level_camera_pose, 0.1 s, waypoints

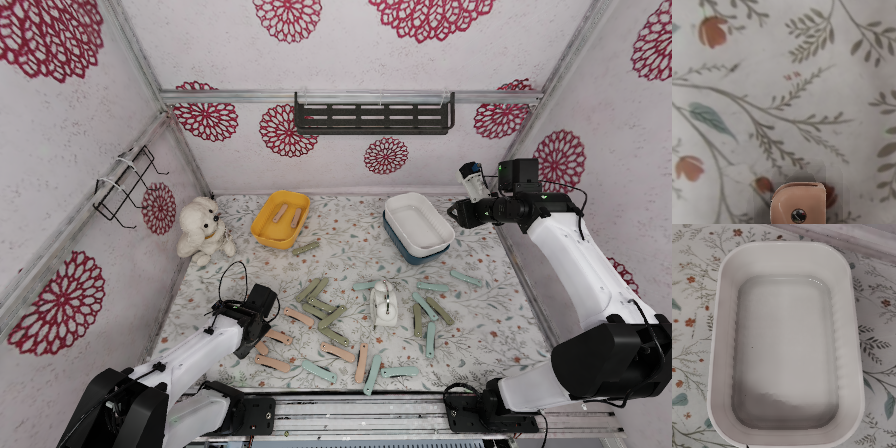R 323 521 484, -25 71 65, 93 0 36, 35. L -241 773 238, -28 94 20, 62 1 79, 41. Camera 792, 0 77 64, 100 -1 0
R581630371475571565593500536035 L440693309472594520562501579041

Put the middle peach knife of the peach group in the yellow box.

R581630371474571565593500537035 L440694310474594522562499579040
